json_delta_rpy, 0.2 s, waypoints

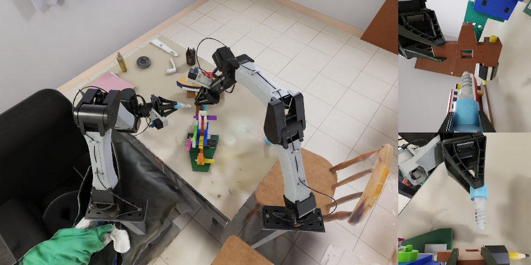R 395 40 148, -11 70 -71, 98 -5 -20, 23. L 402 136 100, 25 -97 -4, -26 -2 -97, 24. Camera -189 0 857, 53 3 -85, 5 -100 -1

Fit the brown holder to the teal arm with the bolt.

{"right": {"position": {"x": 1.3, "y": 0.1, "z": -2.2}, "rotation": {"roll": -0.3, "pitch": 0.0, "yaw": 0.1}, "grip": 0.00}, "left": {"position": {"x": -9.5, "y": 2.5, "z": 1.9}, "rotation": {"roll": -0.1, "pitch": 0.4, "yaw": -0.6}, "grip": 0.00}}
